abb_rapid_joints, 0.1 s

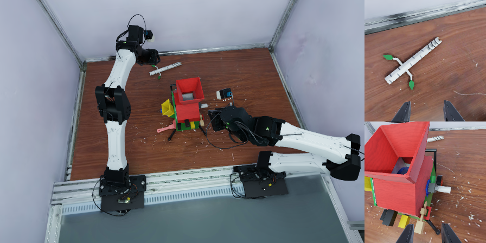R joints 64 51 48 -36 33 38, 197 -100 231, 77 35 -54, 28 -94 -21, 28. L joints -13 135 134 -54 16 0, 559 129 163, 47 -39 -79, -37 -90 23, 34. Camera -199 45 936, 46 -2 -89, -9 -100 -2
T_ROB_R: MoveAbsJ [64.4,50.7,48.0,-35.8,32.5,38.2], vmax, fine, tool0;
T_ROB_R: g_MoveTo 28.0;
T_ROB_L: MoveAbsJ [-13.3,135.4,134.0,-54.4,15.8,0.1], vmax, fine, tool0;
T_ROB_L: g_MoveTo 34.1;

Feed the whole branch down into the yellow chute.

T_ROB_R: g_MoveTo 28.4;
T_ROB_L: MoveAbsJ [-13.6,140.1,140.5,-57.2,12.6,-1.7], vmax, fine, tool0;
T_ROB_L: g_MoveTo 34.5;
